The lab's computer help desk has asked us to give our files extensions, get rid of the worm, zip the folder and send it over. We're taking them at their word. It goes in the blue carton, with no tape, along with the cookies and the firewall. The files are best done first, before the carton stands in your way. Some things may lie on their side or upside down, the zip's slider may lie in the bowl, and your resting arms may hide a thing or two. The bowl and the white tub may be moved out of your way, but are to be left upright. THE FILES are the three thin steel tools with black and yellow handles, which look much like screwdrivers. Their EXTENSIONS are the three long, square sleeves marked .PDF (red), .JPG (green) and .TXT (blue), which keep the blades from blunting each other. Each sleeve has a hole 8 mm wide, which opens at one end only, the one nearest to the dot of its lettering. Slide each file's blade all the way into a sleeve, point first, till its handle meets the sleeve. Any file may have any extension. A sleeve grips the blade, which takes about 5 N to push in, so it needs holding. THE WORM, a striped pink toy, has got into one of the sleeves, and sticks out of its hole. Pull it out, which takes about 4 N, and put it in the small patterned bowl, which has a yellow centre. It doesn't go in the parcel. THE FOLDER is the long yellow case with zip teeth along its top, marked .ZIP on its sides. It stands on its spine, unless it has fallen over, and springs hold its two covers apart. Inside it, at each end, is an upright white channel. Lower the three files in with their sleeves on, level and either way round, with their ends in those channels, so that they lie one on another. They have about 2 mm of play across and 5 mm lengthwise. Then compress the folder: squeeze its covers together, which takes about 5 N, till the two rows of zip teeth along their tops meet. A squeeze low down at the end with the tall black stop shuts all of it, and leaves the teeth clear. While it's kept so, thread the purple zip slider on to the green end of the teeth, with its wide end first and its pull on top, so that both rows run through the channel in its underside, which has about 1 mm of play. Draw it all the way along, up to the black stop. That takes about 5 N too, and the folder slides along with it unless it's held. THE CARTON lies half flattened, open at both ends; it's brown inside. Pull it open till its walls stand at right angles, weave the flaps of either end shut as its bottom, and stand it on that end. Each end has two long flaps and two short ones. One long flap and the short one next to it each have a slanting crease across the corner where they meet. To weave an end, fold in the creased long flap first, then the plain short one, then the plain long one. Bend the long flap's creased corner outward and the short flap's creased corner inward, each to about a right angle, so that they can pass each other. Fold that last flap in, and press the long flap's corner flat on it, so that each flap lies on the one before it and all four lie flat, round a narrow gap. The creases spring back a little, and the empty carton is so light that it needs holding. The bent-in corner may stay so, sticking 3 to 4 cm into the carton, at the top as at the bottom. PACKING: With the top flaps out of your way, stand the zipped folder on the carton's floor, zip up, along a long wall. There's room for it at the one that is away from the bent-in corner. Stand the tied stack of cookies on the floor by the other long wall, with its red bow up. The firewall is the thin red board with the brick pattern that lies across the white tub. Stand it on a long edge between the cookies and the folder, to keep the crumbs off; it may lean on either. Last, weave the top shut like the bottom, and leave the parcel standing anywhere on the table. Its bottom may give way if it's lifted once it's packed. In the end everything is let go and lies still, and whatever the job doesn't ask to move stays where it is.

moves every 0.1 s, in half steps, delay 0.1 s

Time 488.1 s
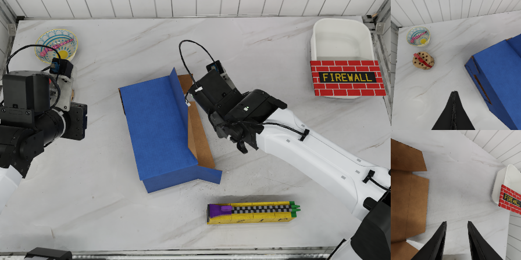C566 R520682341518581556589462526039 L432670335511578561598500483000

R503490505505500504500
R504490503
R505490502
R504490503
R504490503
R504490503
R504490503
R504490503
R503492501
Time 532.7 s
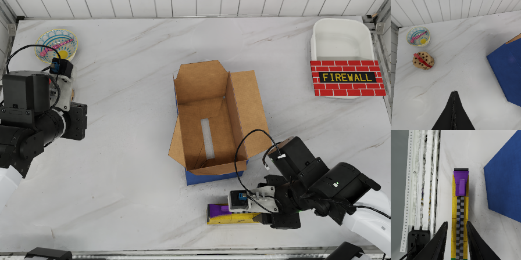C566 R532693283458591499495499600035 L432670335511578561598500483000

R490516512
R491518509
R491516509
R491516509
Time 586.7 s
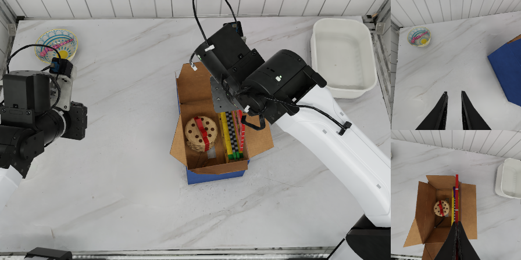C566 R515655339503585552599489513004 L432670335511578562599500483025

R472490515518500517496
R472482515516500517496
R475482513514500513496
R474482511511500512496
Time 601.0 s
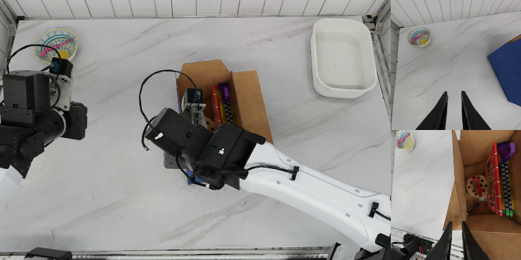C566 R488672316479588542598520506019 L432669335511578562599500483025

R498496492
R497494495
R499494498
R499494498
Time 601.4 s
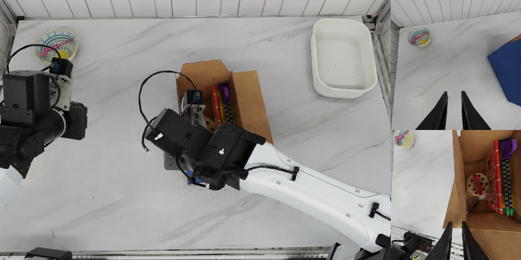C566 R488673315479589541598520506019 L432669335511578562599500483025

R499496498
R499496498
R499496498
R499496498
R499496498
R499494498
R500496500
R498496501
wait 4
R500494496500500500481
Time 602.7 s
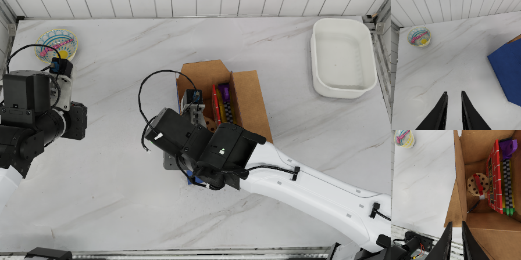C566 R488672315479589540598521506019 L432669335511578562599500483025

R500490491499500498481
R500492491499500498495
R500496496
R497510499
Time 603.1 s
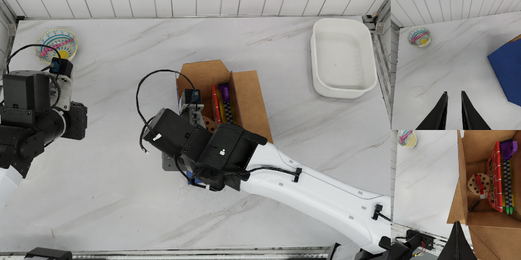C566 R487670314478589540598521507000 L432669335511578562599500483025

R491516505
R480524509
R471530513
R468532517
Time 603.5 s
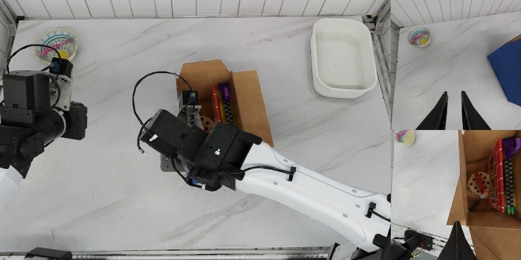C566 R486673313480590539598519507000 L432669335511578562599500483025

R467532520
R475528522503504505500
R481528524503504505500
R487522518503504505500
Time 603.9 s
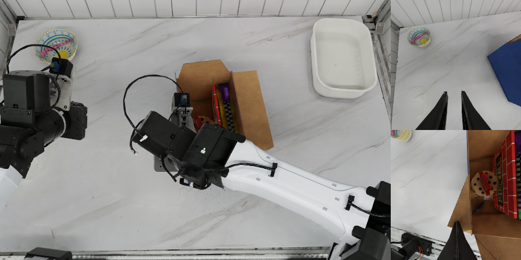C566 R483677315480590539598518508000 L432669335511578562599500483025

R494520514
R495508503
R493494495
R491484491
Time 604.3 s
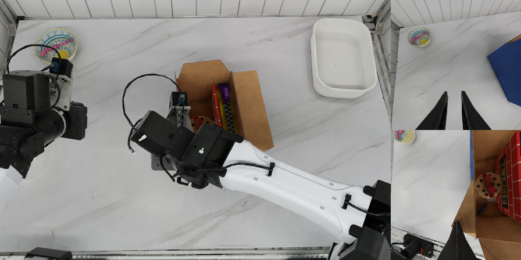C566 R481677316478589540598520508000 L432669335511578562599500483025

R489478488
R497474490
R505472497500504496500
R509474520500504496500
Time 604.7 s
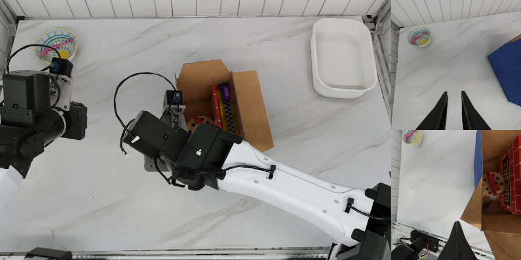C566 R478671314476589540597523508000 L432669335511578562599500483025

R507478539501504493500
R505502561501504493500
R505524579498504492500
R507538587497502490500
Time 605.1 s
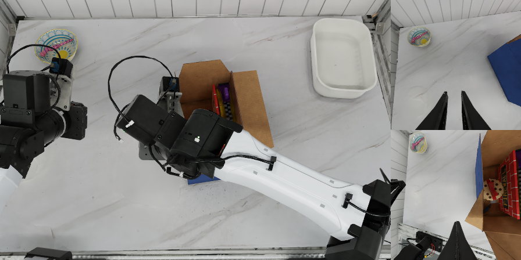C566 R477666319476588541597524507000 L432669335511578562599500483025

R498538587497500495500
R497526558
R496520552
R493514551
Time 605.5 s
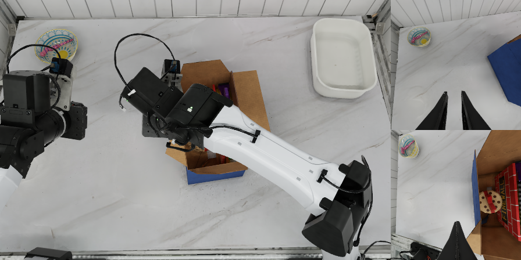C566 R477671330479590540598520505000 L432669335511578562599500483025

R491514555
R497516547
R499518541
R496514536
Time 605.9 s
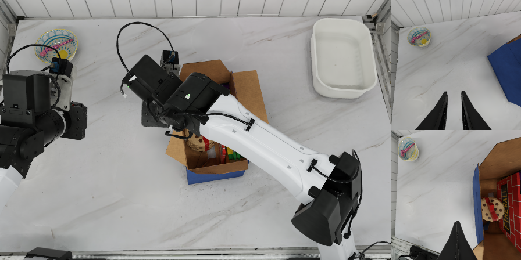C566 R476672336479589539598521506000 L432669335511578562599500483025

R496512536
R498512535
R499514532
R500512530
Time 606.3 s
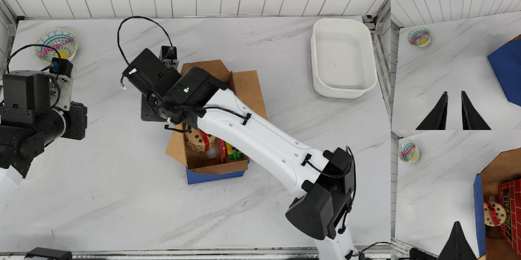C566 R475673340478589539598521507000 L432669335511578562599500483025

R501514527
R502514529
R502514526
R504514520
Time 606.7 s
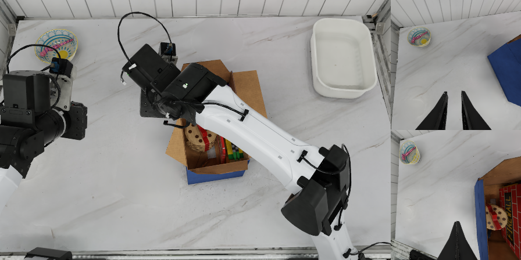C566 R474673342477589540597522507000 L432669335511578562599500483025

R506514515
R507512512
R507512512
R507512512
R507512512
R507512512
R506512511
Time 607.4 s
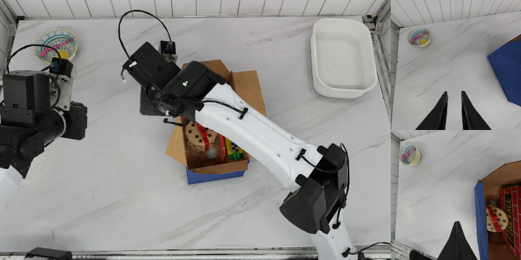C566 R475674343477589540597522507000 L432669335511578562599500483025

R502510508
R499506503
R498504501
hold
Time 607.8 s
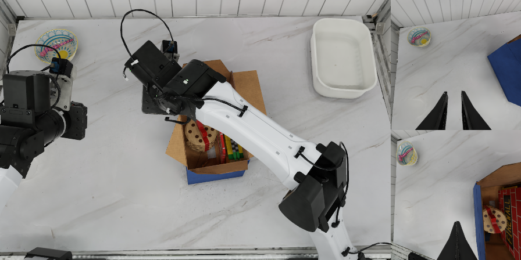C566 R475675344478589539598521506000 L432669335511578562599500483025

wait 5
L500502500500500500475
R503502501 L500502500500500500475
R513502502 L500502500500500500491
R522502502
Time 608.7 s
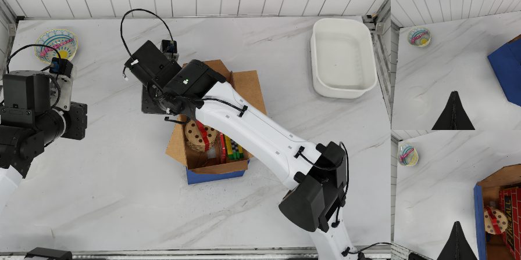C566 R475675345478589540598521506000 L432669335511578562599500483000

R536496504
R546482505
R553462506507500505500
R557454506507498505500
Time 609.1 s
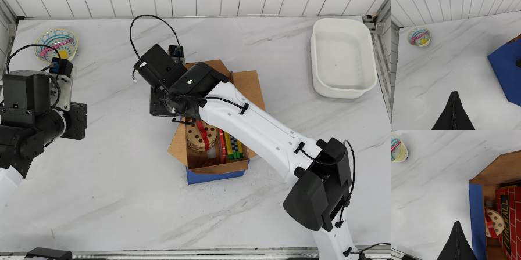C566 R479681345481591537598518505000 L432669335511578562599500483000

R559464505506498503500 L510490506498500496500
R556476504506498503500 L518480513497500490500
R548490502505498504500 L537460523495500482500
R541494501 L551444532492500472500
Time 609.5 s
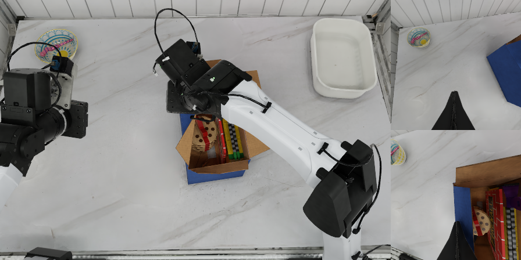C566 R487679347480590538598520506000 L433669335511578562599499483000

R544502502 L558442528489500470500
R544514502 L564454527484500465500
R543522500501504493500 L570466526479500461500
R541524501500504491500 L566478522479500464500
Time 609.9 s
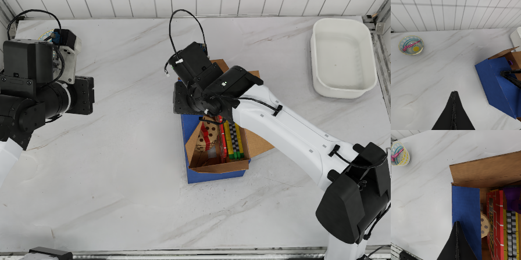C566 R490681347474588539597525509000 L442658343522576561597485483000

R538524500500504491500 L571486523477500460500
R538526500500506491500 L578490527476500458500
R538524498498506492500 L569492524479500464500
R534516496497506490500 L574496529476500463500
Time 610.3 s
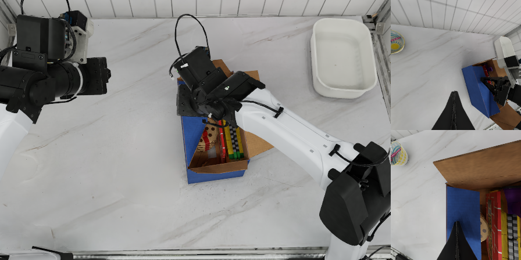C566 R491684348473587540596525509000 L452656349536576555593467485000

R531518495496504488500 L578496531472500460500
R530518493496504488500 L569496527475500466500
R530504493494504489500 L571500528472500465500
R531492490494504489500 L576504528469502462500
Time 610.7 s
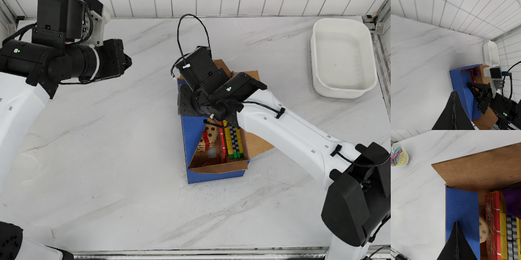C566 R492684348473587541596526509000 L463655355548574548587451490000

R532488492494506489500 L568500525473502467500
R529480491494504489500 L571508528471502466500
R523472492497504490500 L576510528467502463500
R518470495499504494500 L568506525472502468500
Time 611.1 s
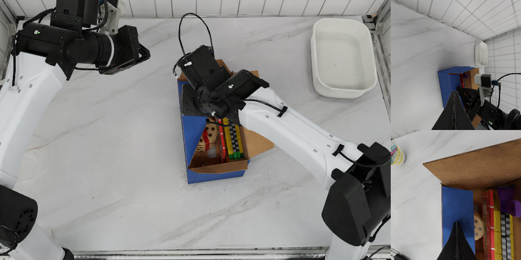C566 R494683347476589539597523508000 L473656360559570540578437496000

R514456497 L570518526468504469500
R513444495 L573524527465504469500
R513444495 L563520525470504473500
R522432491 L557526518471504475500
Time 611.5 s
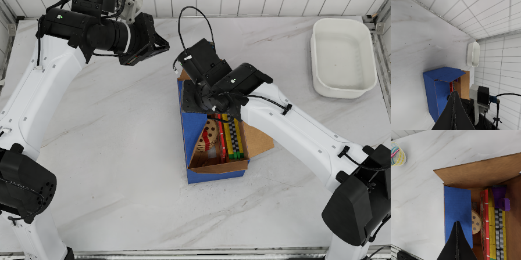C566 R494679347476589539597522507000 L482657366568566532569428503000

R533424485501502493500 L548524513473504478500
R536416483502502495500 L543516513478504480500
R560432482507500492500 L534522509483504484500
R587460477510500488500 L525534500485504490500
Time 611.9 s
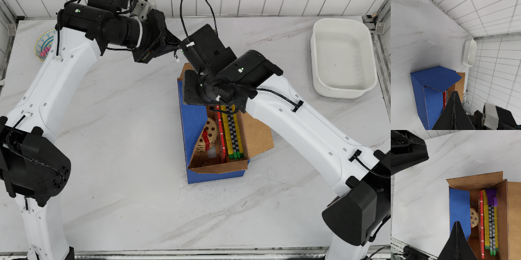C566 R496669347476589540597522508000 L489661370574562524561422512000

R584474476510500488500 L517530498491504491500
R585474482512500489500 L515546499490504494500
R581476487516498492500 L515558499490502494500
R592484485518496491500 L516562501492504493500
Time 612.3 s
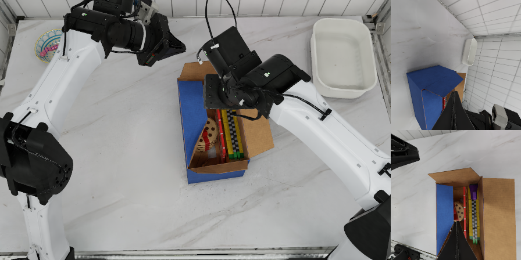C566 R508669344481590540598517508000 L491665370576561522559421514000

R569478493517498493500 L514548501494504494500
R563470496520496494500 L514530501497504495500
R566474497520494496500 L514524501497504495500
R585484489519494492500 L513532500495504496500
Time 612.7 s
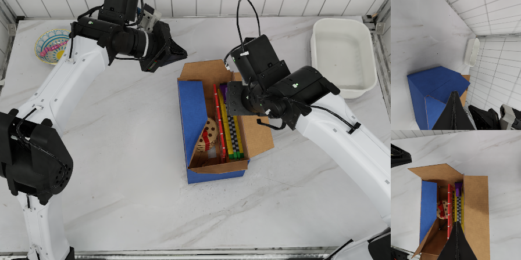C566 R520670341485589544599512510000 L491671370577560522559420515000

R569478493518496495500 L512532496493504495500
R561474495519494497500 L510528497493502495500
R564480493520492494500 L509522495494502497500
R579488487519492492500 L509520495494504497500
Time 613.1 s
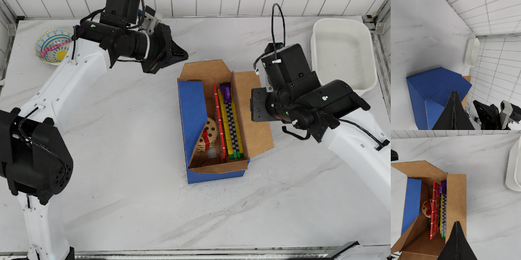C566 R533671340488587548599507512000 L492673371577560522558420514000

R562482490516494496500 L509516495494504497500
R556478491518492495500 L508514494494504497500
R554480492516490496500 L508516494492504497500
R560488489515492494500 L508516494492504497500
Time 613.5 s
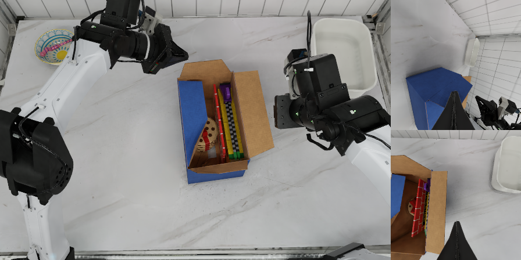C566 R544671339491585552599503512000 L492673371577560522558420514000

R550484492514492497500 L508516494492504497500
R535482493514492497500 L508516494492504497500
R527482495512492498500 L508516494492504497500
R522484495511492499500 L506514494493502499500
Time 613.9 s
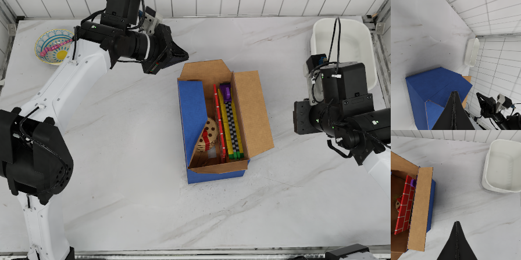C566 R554673337493583555599499514000 L492673371578559522558419514000

R520484494512494501500 L504510495
R515484494510494502500 L503502496
R511484494510494502500
R510482497510496502500
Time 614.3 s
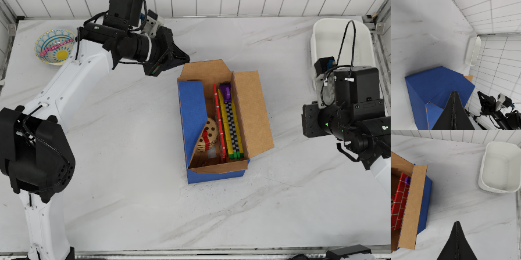C566 R558673336494582556599497515000 L493676370578560519558420516000

R510484497510496502500
R512484496510496502500
R507484496510496502500
R501482497508498503500
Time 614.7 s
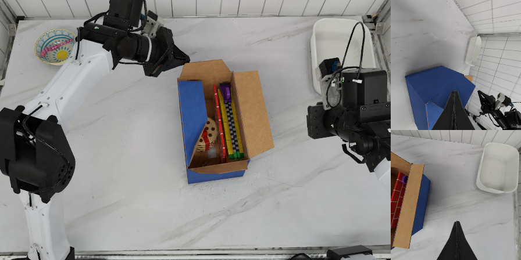C566 R561673336494582558599496516000 L493676370578560519558420517000

R495482498508498503500
R495482498506498503500
R495482498506498503500
R495482498506498503500
R495482498506498503500
R496482497506498503500
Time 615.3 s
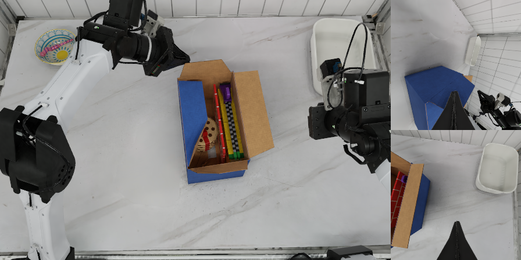C566 R561673336494581558599496517000 L493675370578560519557420516000

R496482497505498502500
R497486499
R498490501
R498492501
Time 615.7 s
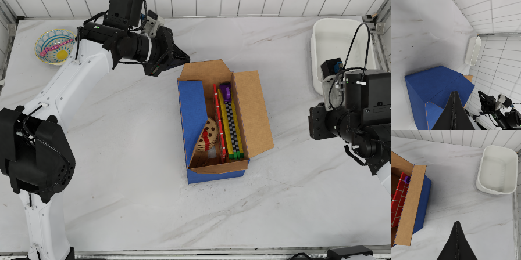C566 R561672336493580559598496517000 L493675370578560519557420516000

R498492501
R498492501
R498492501
R498492501
R498492501
R498492501
R500492500
R500492500
R501494502
R498496501
R498496501
R499496503
R501496502
R501496502
R499496503
R498496501
R498496501
R499496503
R498496501499502507500 L510498502
R496496500497504515500 L519496501
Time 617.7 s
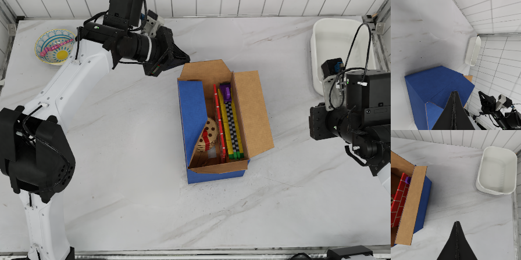C566 R561672335492580559598496518000 L493675370578560519557420516000

R490496498488508538500 L518498500
R487496498481512558500 L511508499
R478500493472514576500 L502514495
R465508489464512589500 L499514489
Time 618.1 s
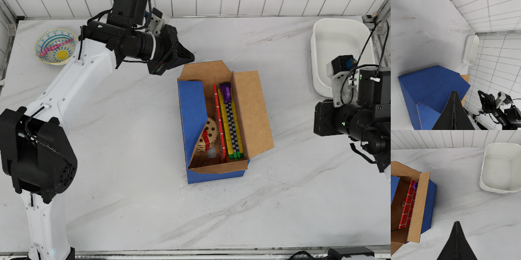C566 R561669336481579558598514513000 L496673370579559519557419515000

R455508483459510598500 L503514471
R452502482459510603500 L503512453
R452498482461510606500 L504502444
R454500481460510609500 L507486444509498500500
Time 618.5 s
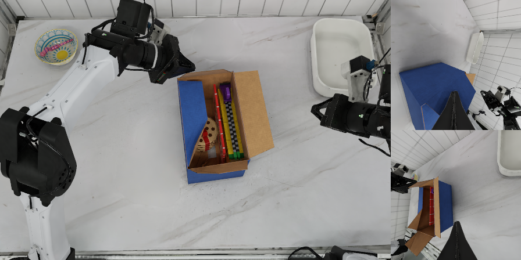C566 R558668336452572550583556499000 L496679365578560515558421519000

R457516482462508599500 L504490452511498499500
R459524486466506590500 L504504460509496500500
R461552496477504564500 L500522470507496501500
R468578503487500541500 L499534476505494502500
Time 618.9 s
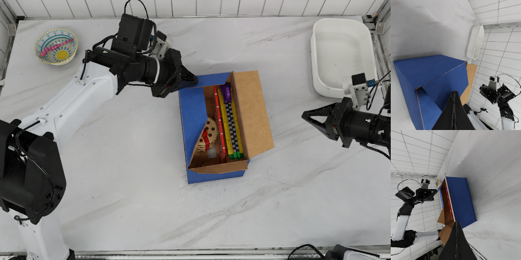C566 R554670335427553543550585482000 L498679357579559516557420517000

R458574522495500521500 L498534483505494502500
R444556536499498512500 L496530488505494502500
R433534544504498507500 L496516493505496502500
R439530548505502504500 L494510494504496503500
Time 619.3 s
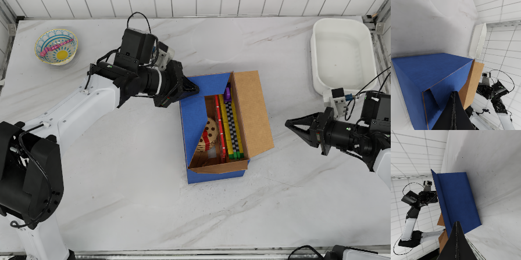C566 R547680336420545540540589478000 L499685354580558517556419516000

R452532541501506502500 L492498493500496504500
R462532536498508501500 L489484492500496504500
R474526527497508499500 L489476492500496504500
R483526520497508499500 L489468492500496504500
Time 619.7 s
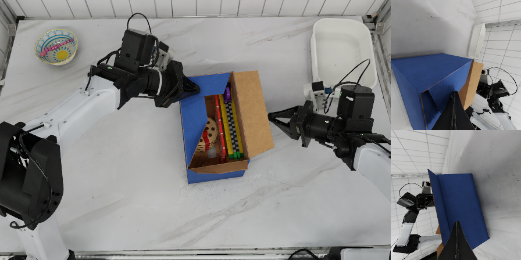C566 R539683342420543541539590481000 L499685354580558517556418515000

R491524509496506500500 L487446493500496504500
R496524505495504498500 L483426493505496504500
R497524499493502499500 L469396492507496505500
R496524497493502499500 L453380484510496506500
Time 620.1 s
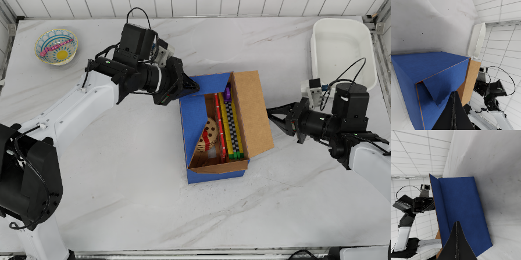C566 R538683344420543543538590481000 L499679354579559516557419517000

R496524497493502499500 L434408478520494517500
R497524495493502499500 L414446473529492525500
R497524495493502499500 L399488472534492534500
R497524495493500499500 L392514471535492540500
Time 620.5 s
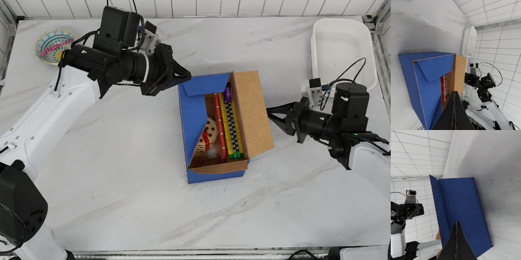C566 R538683344421542543538591481000 L492665351577560523560420509000

R496524493493500499500 L389524475537492544500
R496524493493500499500 L389520477539494547500
R496524493493500499500 L388514480540496549500
R496524493493500499500 L388510480540496549500
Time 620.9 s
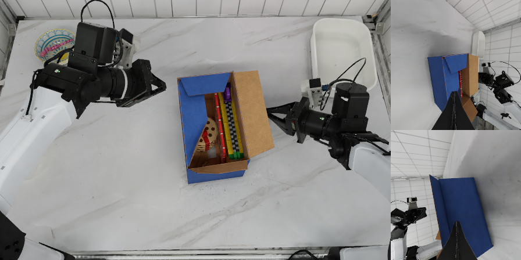C566 R538683345421542543538591481000 L478667346565568534573431499000

R496524493493500499500 L386514477536496551500
R497522495493500499500 L385518475533496553500
R498514496 L385518475530498557500
R500506500 L385518475528498558500
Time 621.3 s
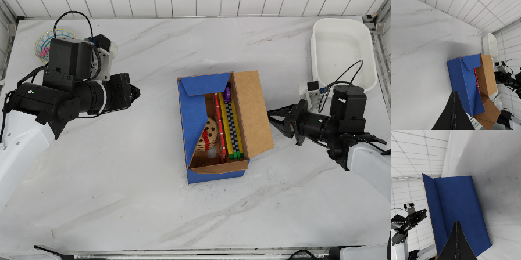C566 R538685344420543542538590479000 L465667343552572545584446490000

L384518473525498559500
L383518471522500559500
L384518469518500560500
L384520469516500560500
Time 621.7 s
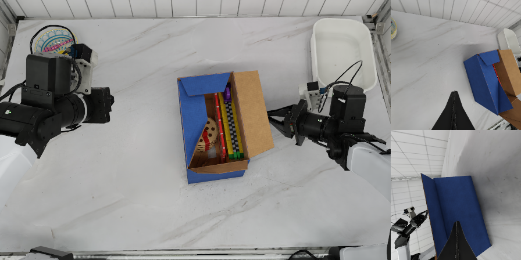C566 R538686344420544542538590479000 L449668339533576556594471484000

L404518472512500553500
L423516478507498544500
L447512485505498531500
L462512488502498521500
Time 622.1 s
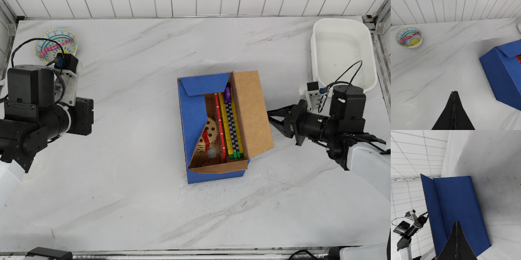C566 R538686344421544542538590479000 L438668336519577560598491481000

L470512491501496515500
L473510492501496511500
L475510491500494509500
L477508492500494509500
